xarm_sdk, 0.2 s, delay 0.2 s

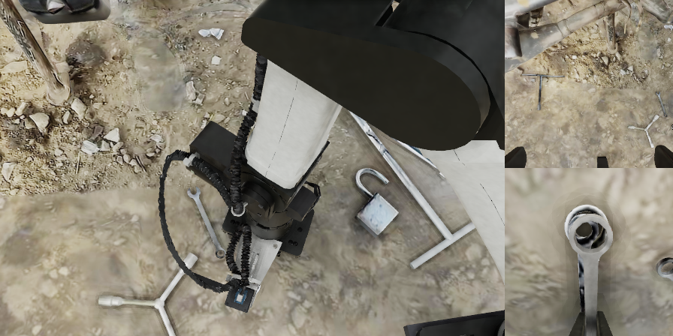R 197 -74 28, 1 0 -100, 47 88 0, 8. L 273 321 509, 47 -1 -88, -3 -100 0, 94. Camera 0 -5 698, 42 -9 -90, -15 -99 3
right.set_servo_cartesian([197.4, -73.9, 27.8, 179.7, 0.8, 151.7])
right.set_gripper_position(70)
left.set_servo_cartesian([272.5, 321.4, 508.9, -179.7, -28.1, -1.6])
left.set_gripper_position(849)

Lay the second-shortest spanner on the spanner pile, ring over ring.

right.set_servo_cartesian([193.0, -77.8, 32.5, 179.9, 0.7, 151.7])
right.set_gripper_position(0)
left.set_servo_cartesian([272.4, 321.5, 509.1, -179.7, -28.2, -1.6])
left.set_gripper_position(850)
